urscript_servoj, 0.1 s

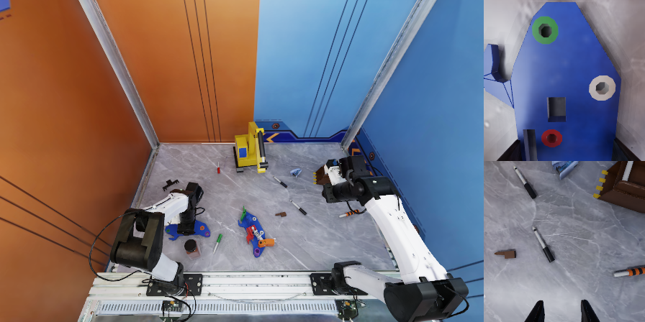R joints 6 67 70 -65 -1 -2, 267 -274 219, 47 6 -88, 14 -99 0, 30. L joints -10 89 45 -48 -11 -103, 223 298 15, -1 20 -98, 100 6 0, 71. Camera -128 55 874, 65 0 -76, 0 -100 0
servoj([0.1063, 1.1712, 1.2248, -1.1353, -0.0212, -0.0359]) # right
rq_move(174) # right
servoj([-0.1801, 1.5538, 0.7892, -0.8459, -0.1833, -1.8059]) # left
rq_move(67) # left

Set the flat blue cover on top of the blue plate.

rq_move(173) # right
servoj([-0.1799, 1.5484, 0.7936, -0.8597, -0.1827, -1.8056]) # left
rq_move(177) # left
